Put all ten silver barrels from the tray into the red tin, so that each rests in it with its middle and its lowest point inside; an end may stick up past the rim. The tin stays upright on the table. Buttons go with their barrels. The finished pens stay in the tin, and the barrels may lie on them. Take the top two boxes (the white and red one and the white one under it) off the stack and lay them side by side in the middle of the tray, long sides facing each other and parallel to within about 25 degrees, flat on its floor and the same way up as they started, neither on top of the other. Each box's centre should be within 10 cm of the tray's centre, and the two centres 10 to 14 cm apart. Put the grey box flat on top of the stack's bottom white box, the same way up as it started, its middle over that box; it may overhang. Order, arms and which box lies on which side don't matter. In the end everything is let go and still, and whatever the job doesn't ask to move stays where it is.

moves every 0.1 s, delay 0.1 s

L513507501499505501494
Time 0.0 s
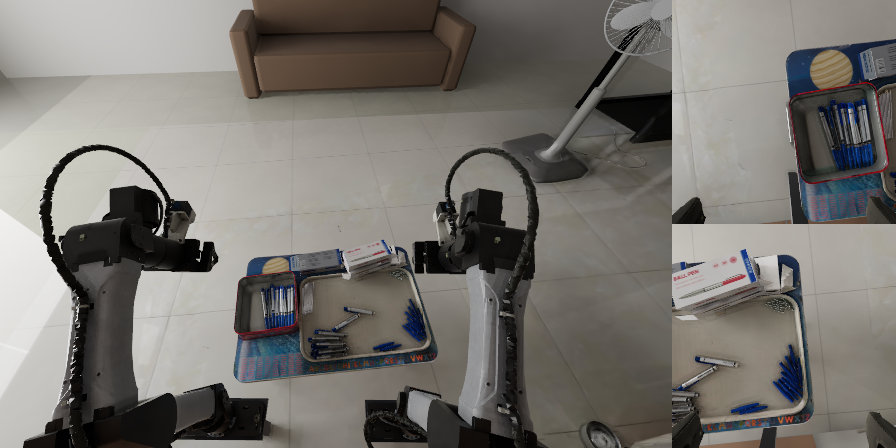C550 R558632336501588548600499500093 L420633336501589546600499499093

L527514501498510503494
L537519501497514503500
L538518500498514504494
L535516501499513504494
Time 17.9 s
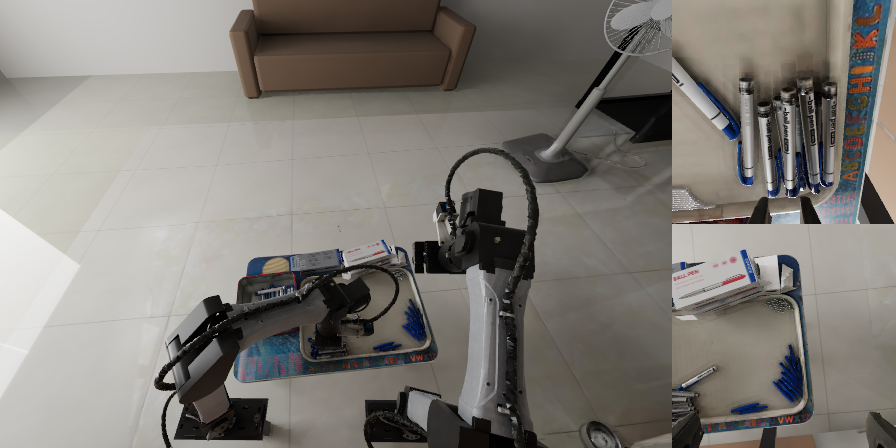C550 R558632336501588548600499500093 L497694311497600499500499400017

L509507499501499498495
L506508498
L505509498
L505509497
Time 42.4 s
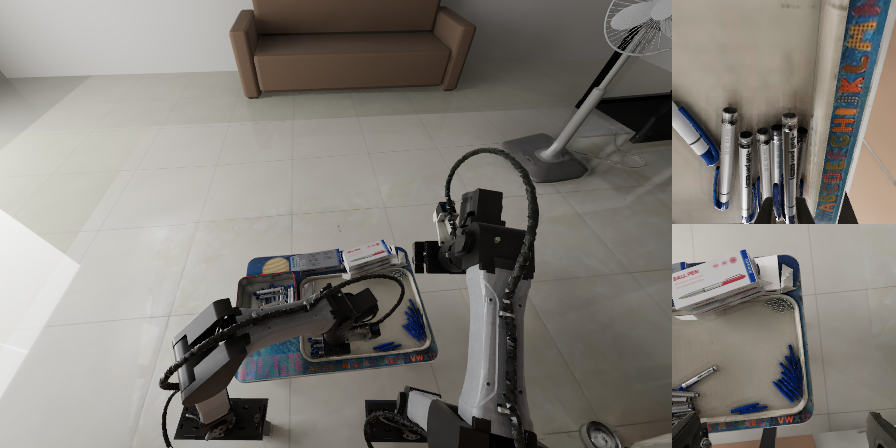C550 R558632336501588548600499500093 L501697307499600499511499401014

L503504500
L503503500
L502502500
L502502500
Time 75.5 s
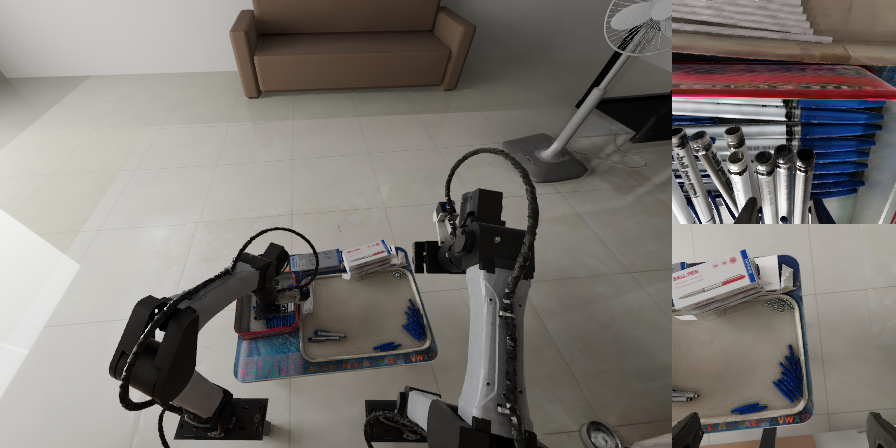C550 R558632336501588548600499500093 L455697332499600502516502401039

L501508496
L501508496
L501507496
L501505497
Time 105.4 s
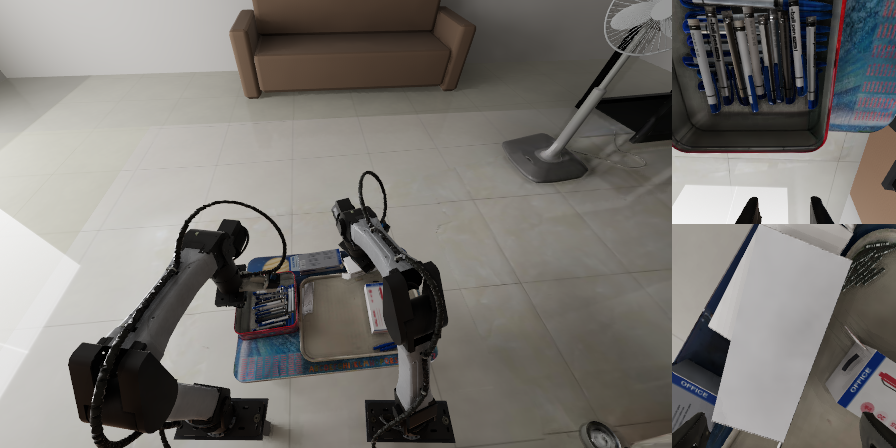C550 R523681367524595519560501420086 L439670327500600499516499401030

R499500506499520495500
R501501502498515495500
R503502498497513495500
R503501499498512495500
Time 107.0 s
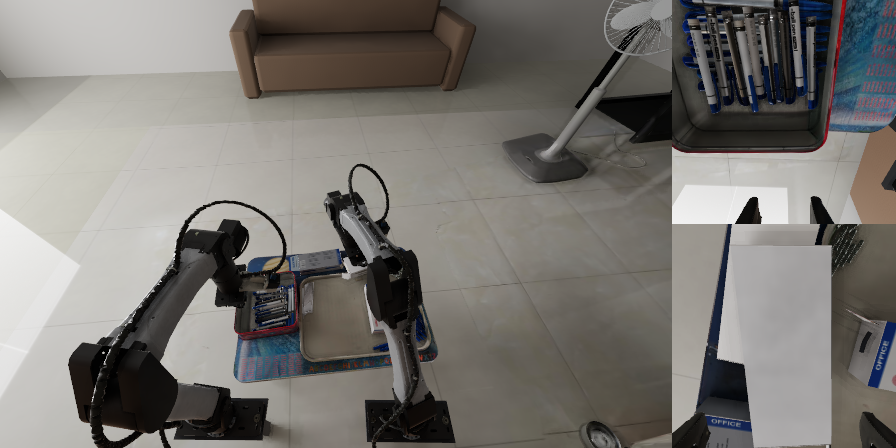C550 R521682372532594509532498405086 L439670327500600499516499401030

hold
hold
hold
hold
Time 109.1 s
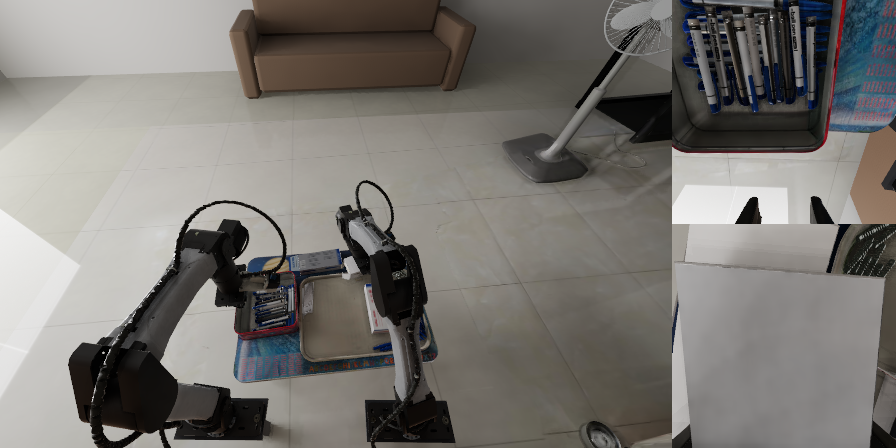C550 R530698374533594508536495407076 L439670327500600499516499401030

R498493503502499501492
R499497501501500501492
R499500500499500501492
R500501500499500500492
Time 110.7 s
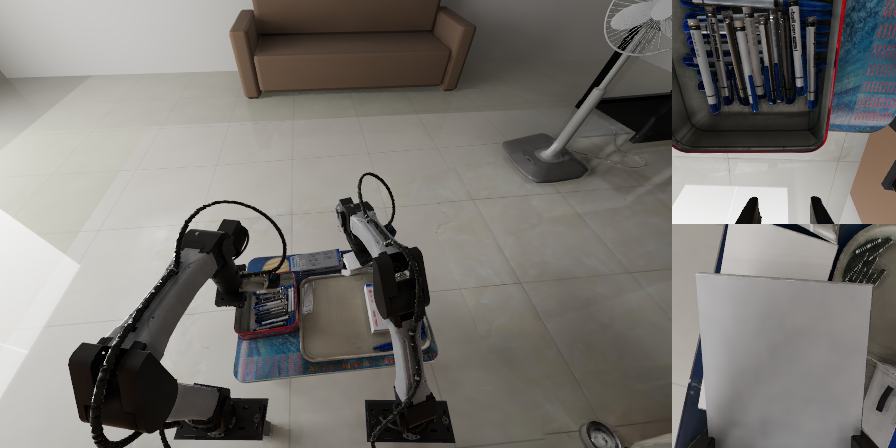C550 R529691375532594510537497407060 L439670327500600499516499401030

R495485489
R493485490
R494486489
R495489490
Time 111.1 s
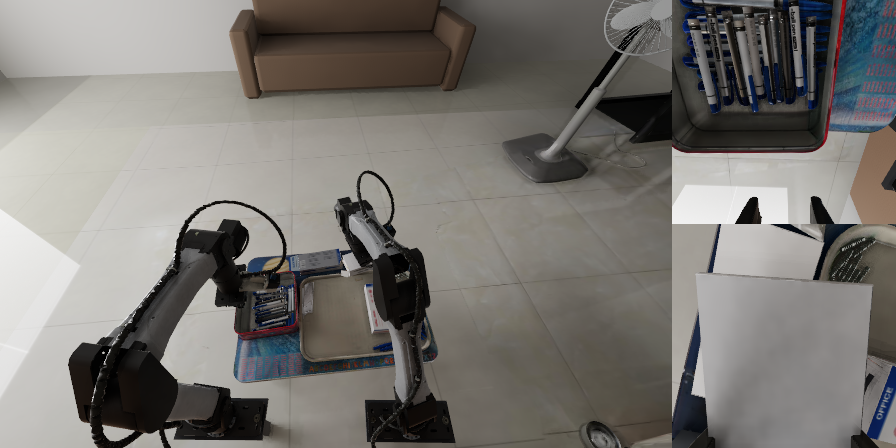C550 R528688373532594510538496408060 L439670327500600499516499401030

R497493491
R499496493
R500497494
R500497494
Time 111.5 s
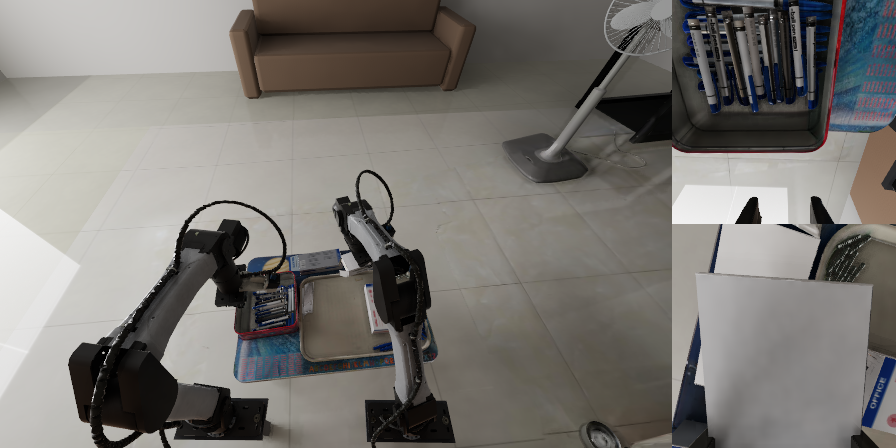C550 R527687372532594510538497408060 L439670327500600499516499401030

R499497494
R499496496
R499496498
R500498499
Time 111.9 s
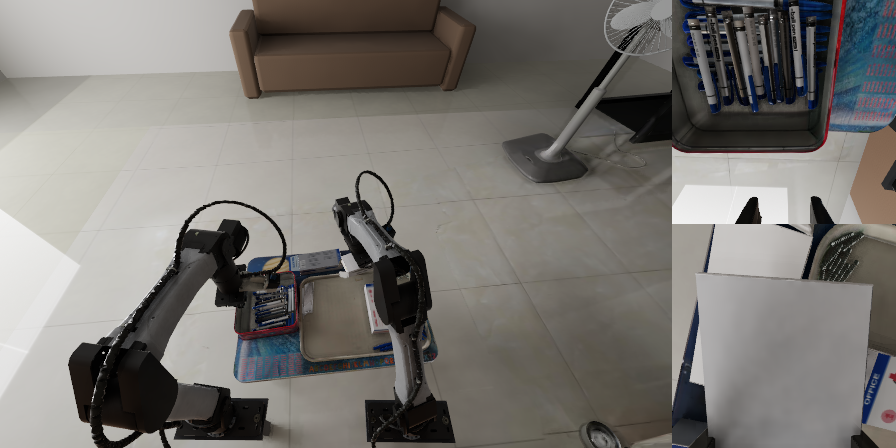C550 R527686371532594510537497407060 L439670327500600499516499401030

hold
hold
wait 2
R495501492500492500500
R490501483500484500500
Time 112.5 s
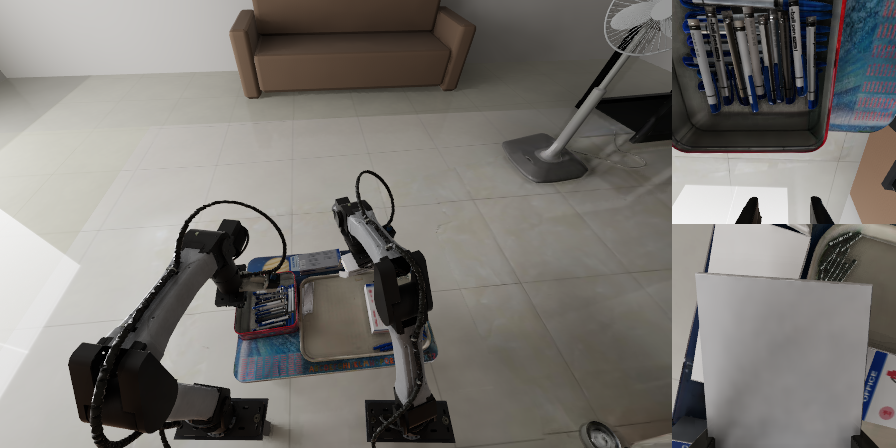C550 R527686370532594510537497407060 L439670327500600499516499401030

R485499478501477500500
R480495482503473501500
R479495486504471502500
R480498487503471502500
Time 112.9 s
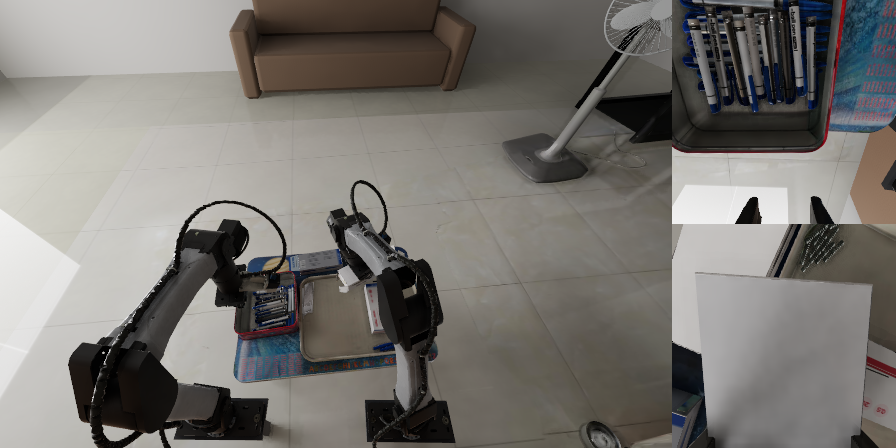C550 R523686359530594515557495418060 L439670327500600499516499401030

R480500486502470502500
R479500486502470502500
R478500485503470502500
R478499485503470502500
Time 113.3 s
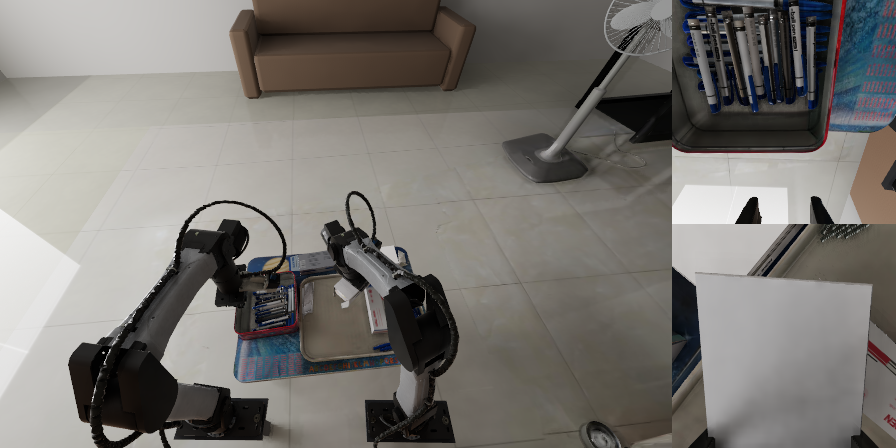C550 R518686351524595522577495436060 L439670327500600499516499401030

R479499487503470502500
R480499490502470502500
R481501493502470502500
R482502493502469502500
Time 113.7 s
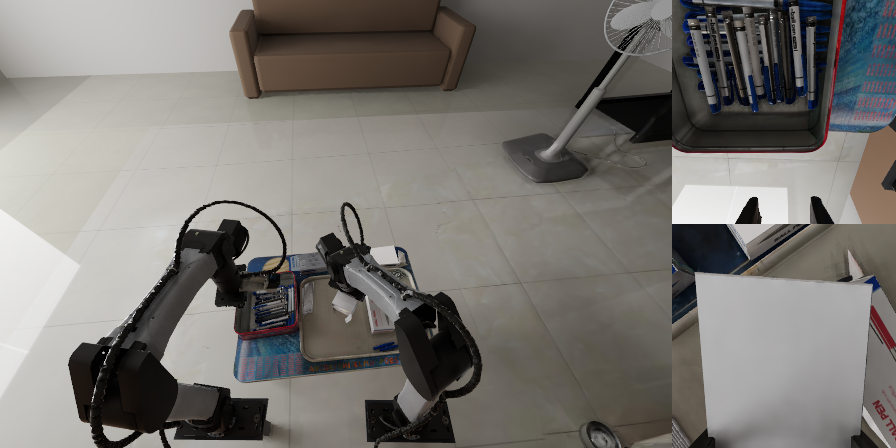C550 R514686344516595527591496460060 L439670327500600499516499401030

R482504493502469502500
R482504493502469502500
R481505495502469503500
R481507495502468503500
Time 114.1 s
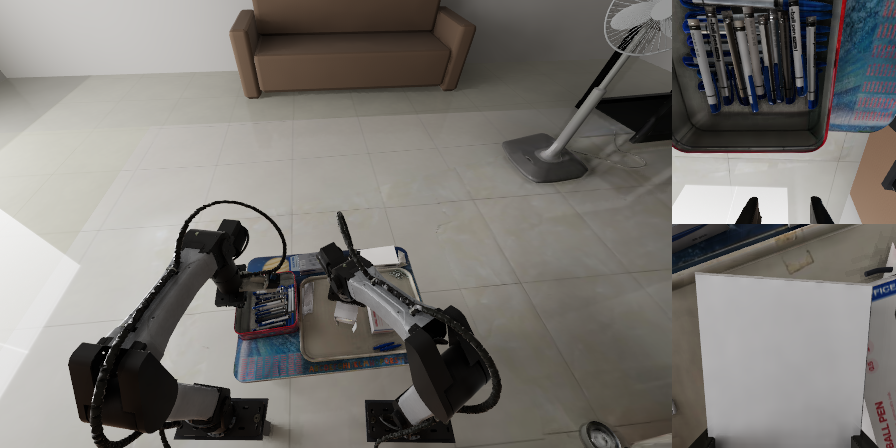C550 R511687338508595530599496486060 L439670327500600499516499401030

R480515494503474503500
R479520494503480503500
R481517498503487503500
R484515504504492503500
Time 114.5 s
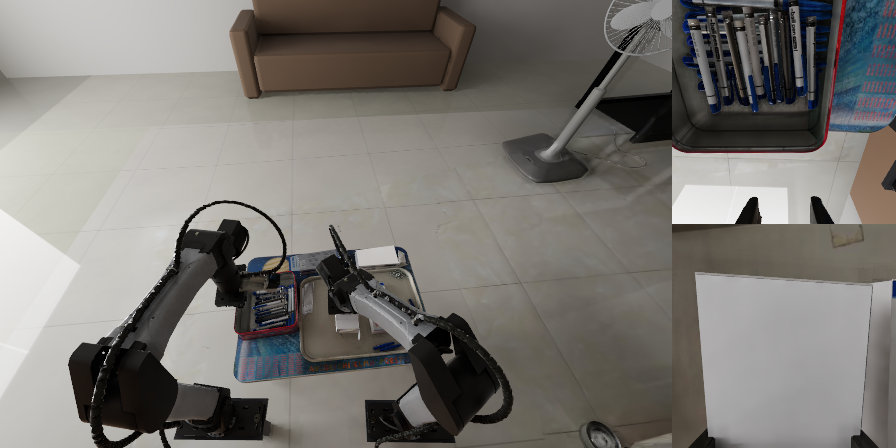C550 R509693333502596529600496506060 L439670327500600499516499401030

R486514508504495504500
R488517507503496503500
R490517507502497502500
R490516507502497502500
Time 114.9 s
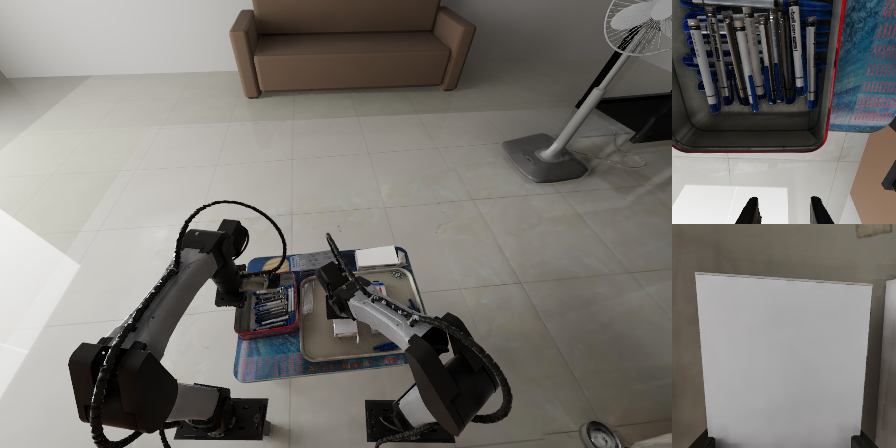C550 R507696333500595531600498508060 L439670327500600499516499401030

R490516506502497502500
R491515506501497502500
R492514506501497501500
R492514507
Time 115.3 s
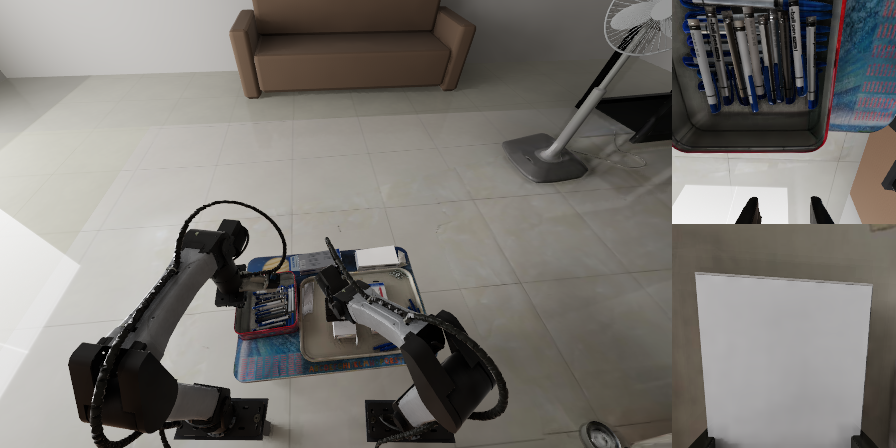C550 R507699333499595532600498509060 L439670327500600499516499401030

R493513506
R493512505
R493509505
R493508505
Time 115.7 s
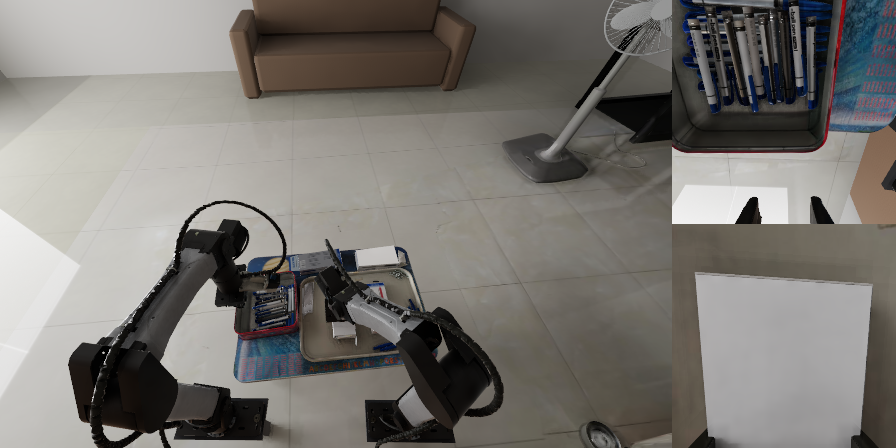C550 R507701333499595532600498509060 L439670327500600499516499401030

R494508505501498501527
R494508505500498501527
R495507504500498501516
R496503502
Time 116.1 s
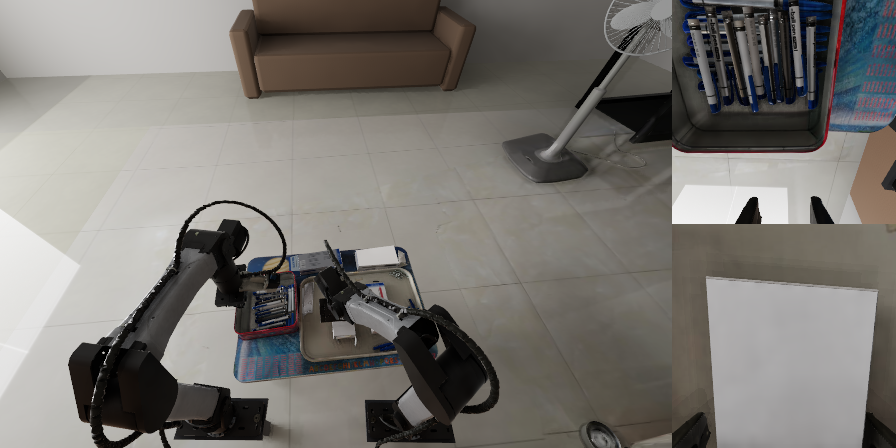C550 R506703334498595532600498510086 L439670327500600499516499401030

R497500502
hold
hold
hold
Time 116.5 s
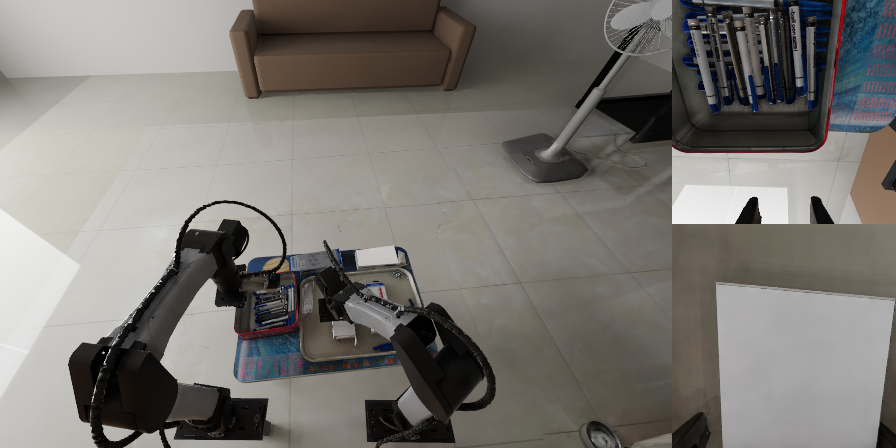C550 R505703335497594533599499511086 L439670327500600499516499401030

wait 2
R501479500
R501457501
R498450507501496500500
R496450512502492501500
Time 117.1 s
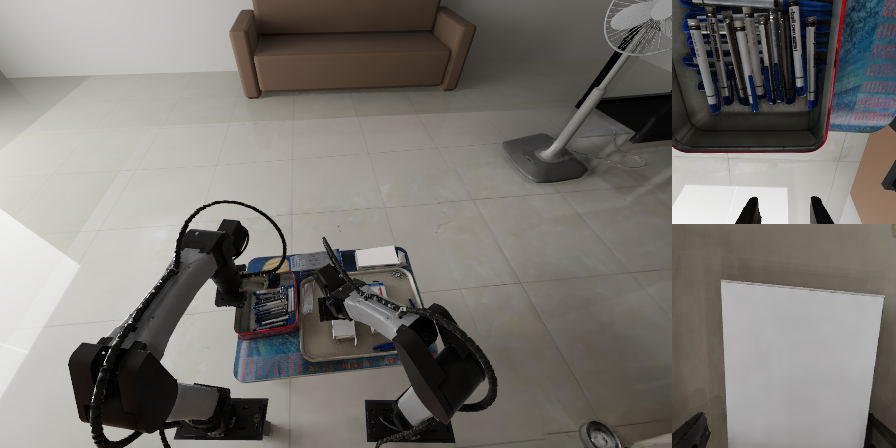C550 R504696336497595532599499512086 L439670327500600499516499401030

R499468510500484500500
R502483508498479498500
R501489510499474498500
R496490513500471499500
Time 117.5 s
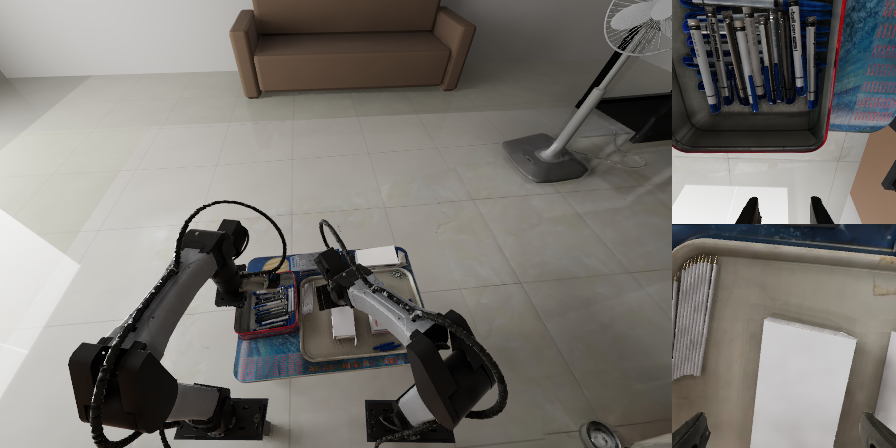C550 R503688340491594532596500528086 L439670327500600499516499401030

R492492519500470500500
R490494522500470500500
R489494524500469500500
R488494523501469501500
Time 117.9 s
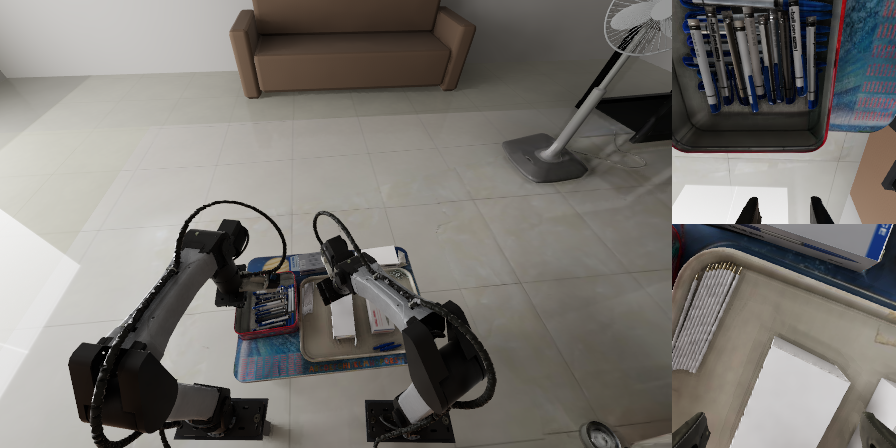C550 R502688347484595528585499553086 L439670327500600499516499401030

R489494523501469501500
R489494522500469501500
R490495522500468501500
R490496521500468501500
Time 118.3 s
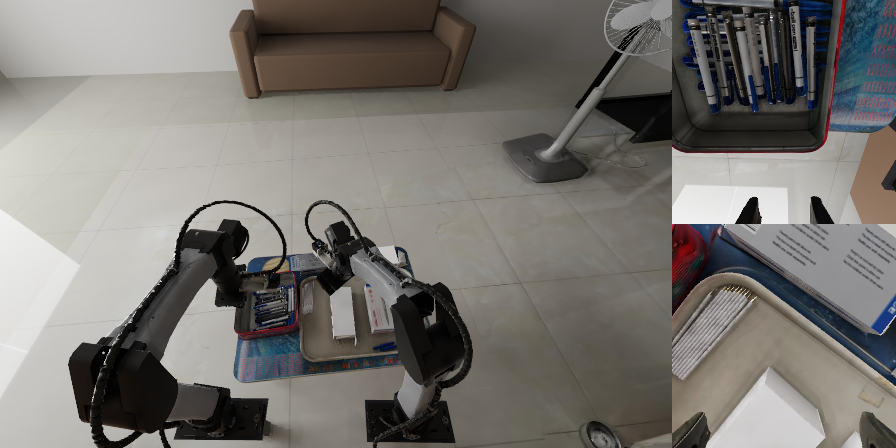C550 R499687356476594523567498575086 L439670327500600499516499401030

R491498518499469501500
R491499517499469501500
R491500517498469501500
R492500516498469501500
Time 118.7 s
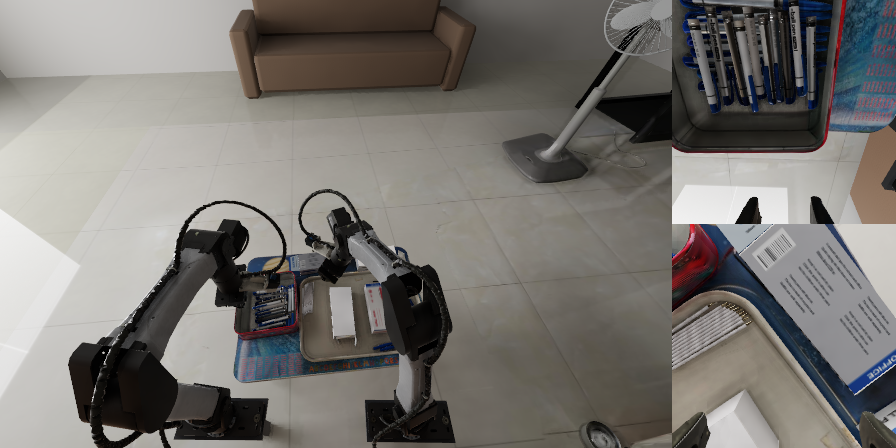C550 R497687365471594517542497591086 L439670327500600499516499401030

R492501516498469501500
R493503513497469501500
R494504511496471501500
R496504506496474501500
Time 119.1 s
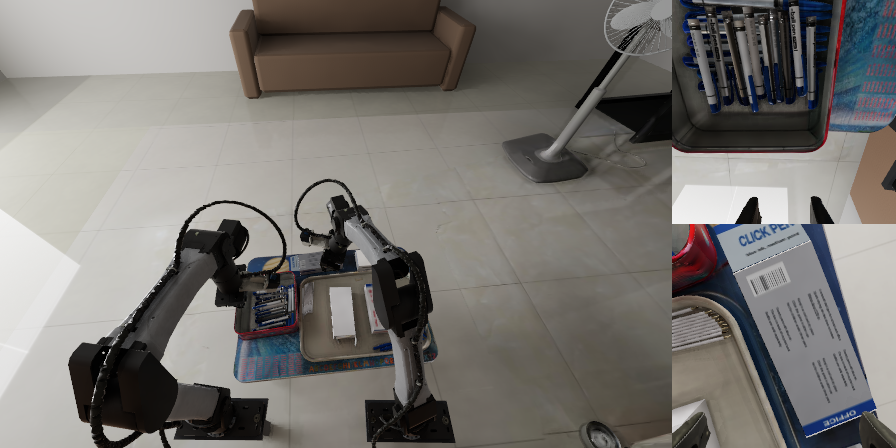C550 R494688374467594510515495599086 L439670327500600499516499401030

R498503502495478500500
R500501495495485500500
R499501495495487501500
R500502494494489501500
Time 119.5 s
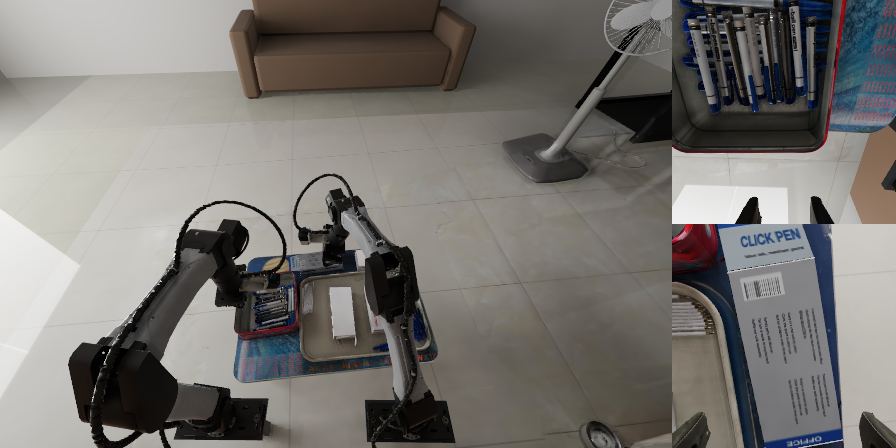C550 R493689377467594504497495600086 L439670327500600499516499401030

R499502499495489501500
R500504499495490501500
R501504498494490501500
R501503496494491501500
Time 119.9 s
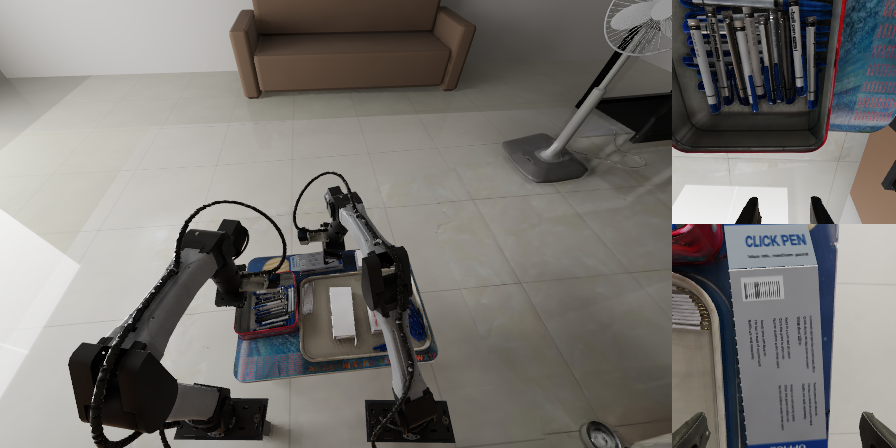C550 R492689380467594501486494599086 L439670327500600499516499401030

R502502494494494501500
R503502489493497501500
R503501488494499501500
R502500491495500501500
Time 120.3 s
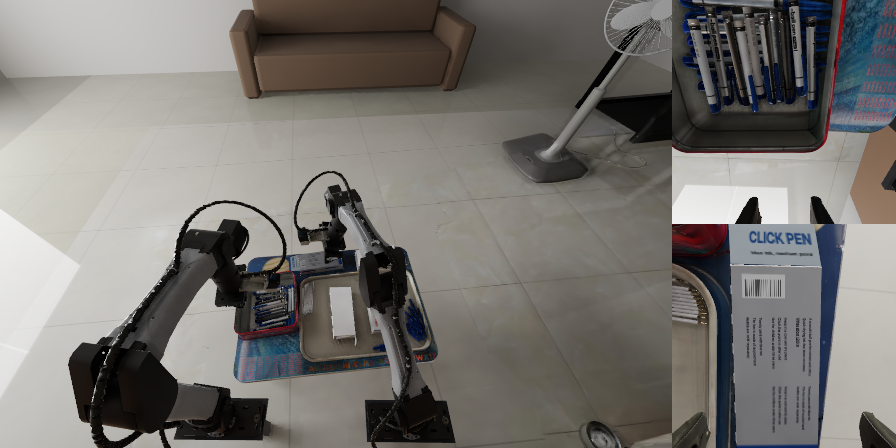C550 R491690381467594498481495598086 L439670327500600499516499401030

R502500492495500501500
R502500493495500501500
R501500495497500501500
hold
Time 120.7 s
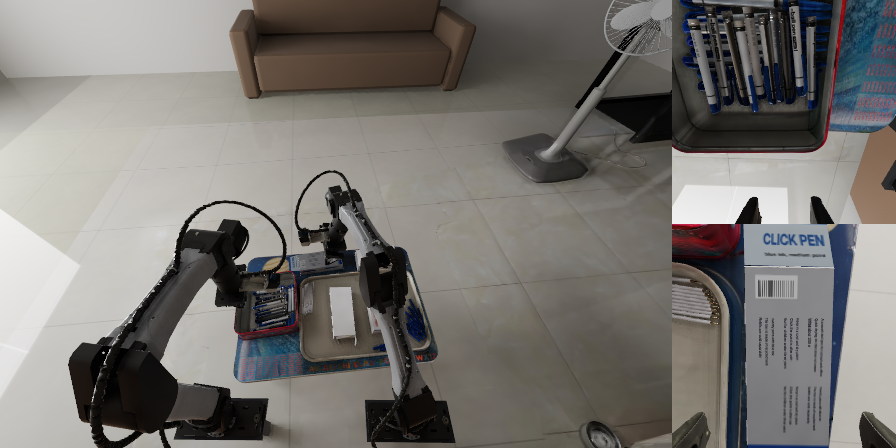C550 R492690379466594495481499598086 L439670327500600499516499401030

hold
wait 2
R493514500499500499500
R485527501
R480539503498502499500
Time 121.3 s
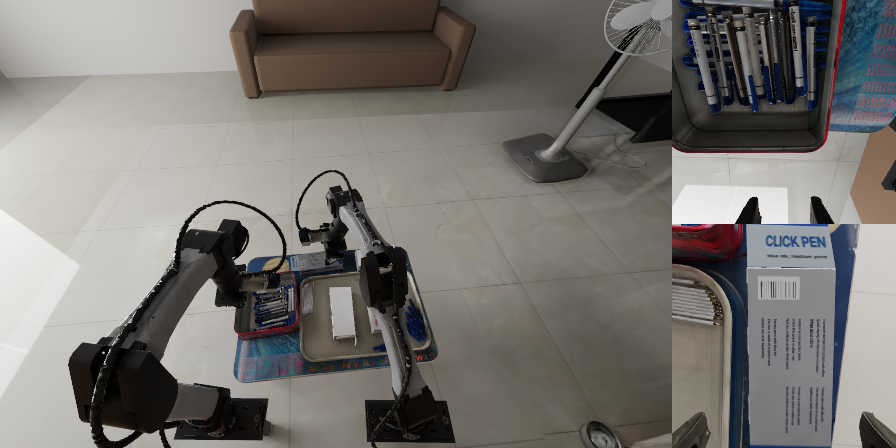C550 R492691379465594494481499598086 L439670327500600499516499401030

R481535502
R486525502
R492514504
R496508506503502500500
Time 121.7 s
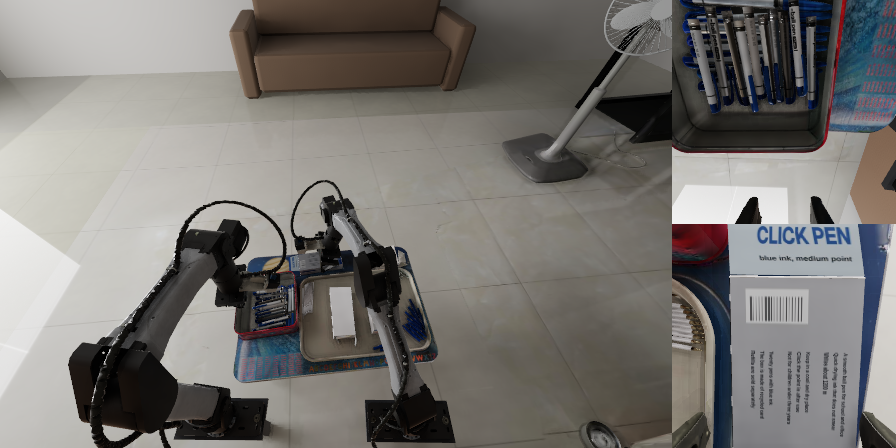C550 R488701378467594490481503598086 L439670327500600499516499401030

R496506506503502500500
R497505505
R497503504
R497501504
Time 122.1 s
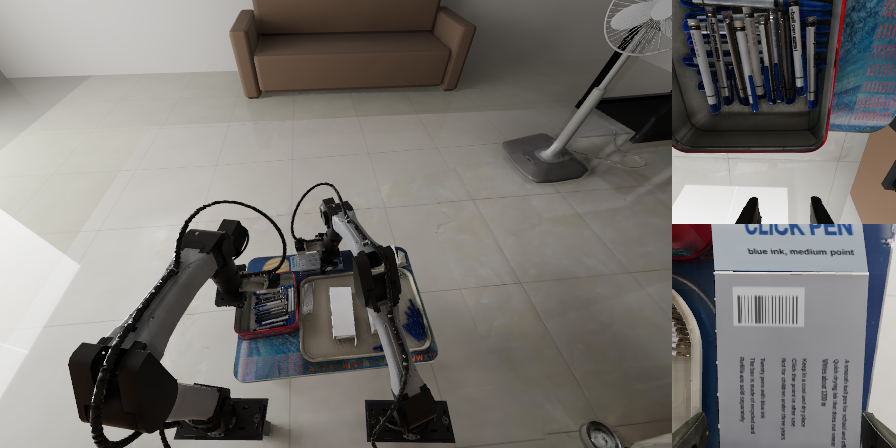C550 R488704378466594491481502598086 L439670327500600499516499401030

R497499504
R497498504502502500495
R497498504502502500495
R497498503502502500492
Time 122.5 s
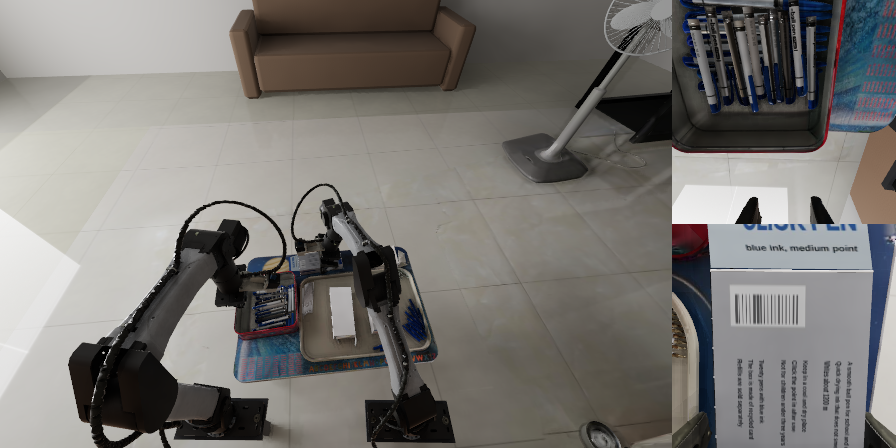C550 R487704379466594492481502598082 L439670327500600499516499401030

R498498503501501500492
R498498501501501499492
R499498501501500499492
R499498501501500500492
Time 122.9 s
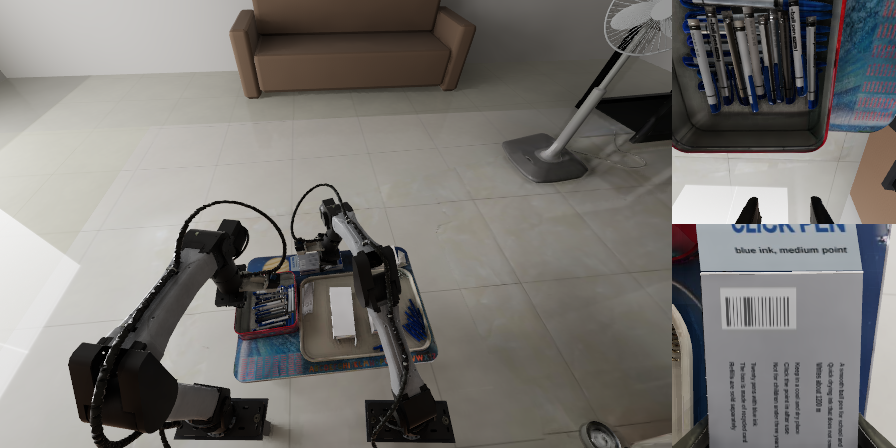C550 R487704379466594492482502598070 L439670327500600499516499401030

R500498502501500500492
R501498502501500500492
R501498502501500500492
R501498501501500500492
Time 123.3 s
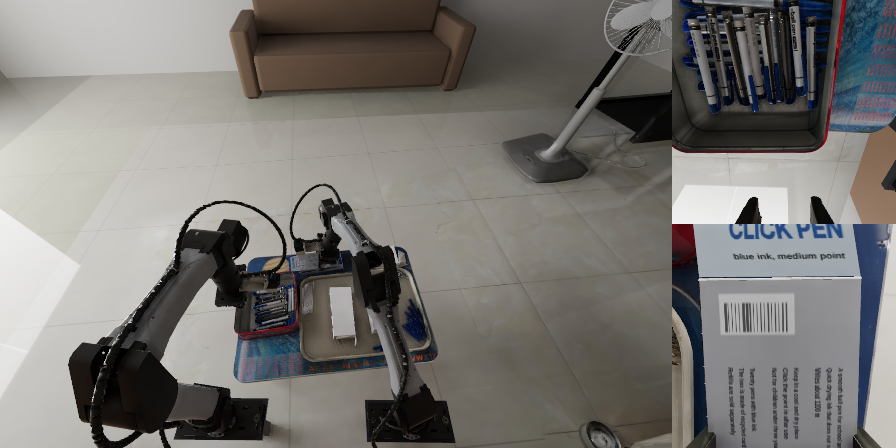C550 R487704379466594492482502598060 L439670327500600499516499401030

R501498501501500500492
R501498501501500500495
R501498501501500500495
R501487501501500500506
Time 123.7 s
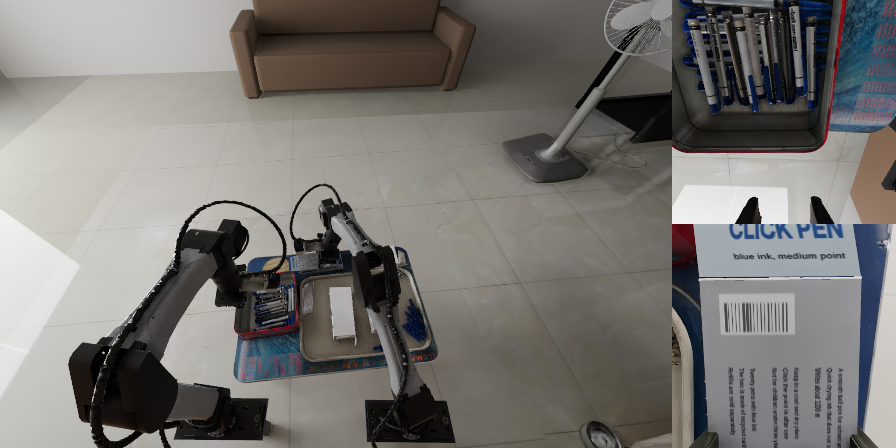C550 R487704379466594492482502598060 L439670327500600499516499401030

R501476501
R504465502
R506459500501500501500
R514469496500500501500
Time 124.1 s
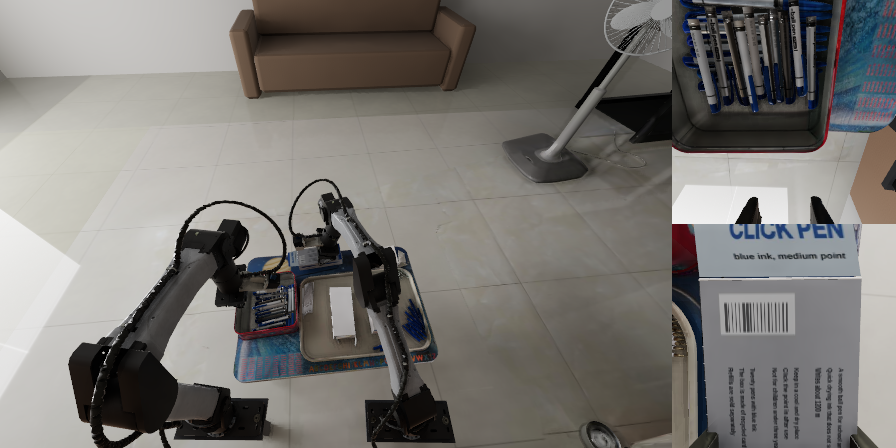C550 R486695382465594498482496598060 L439670327500600499516499401030

R521480492
R519485493
R513484496
R505486496
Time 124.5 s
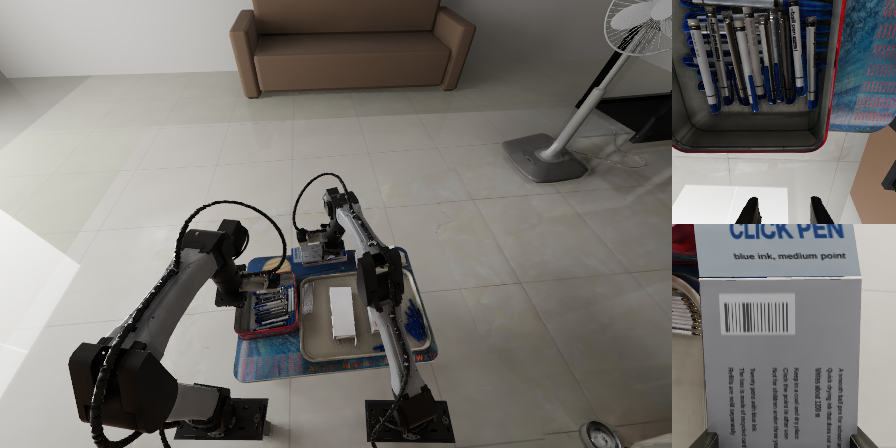C550 R491693381466594496485499599060 L439670327500600499516499401030

R502487495
R500488495501497501500
R500488496501498502500
R500488497
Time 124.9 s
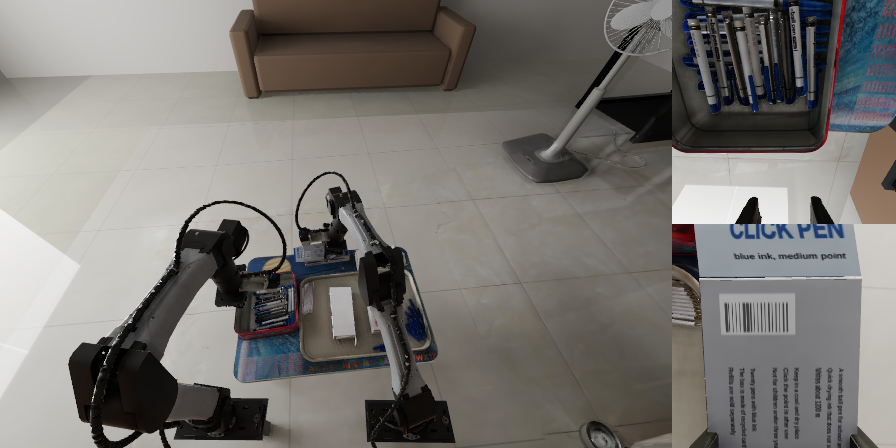C550 R492692381466594496484498599060 L439670327500600499516499401030

R500492497
R499498497
R499503497
R499504498
